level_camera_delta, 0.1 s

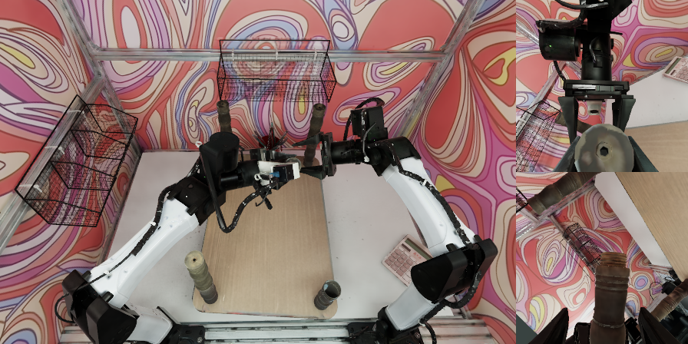R 110 522 476, -90 38 21, 18 76 -62, 65. L 82 479 410, 91 17 37, 15 70 -70, 39. Camera 894, 0 78 63, 100 -1 0

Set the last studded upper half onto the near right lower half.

R536505483520499483501 L497499480474485503494
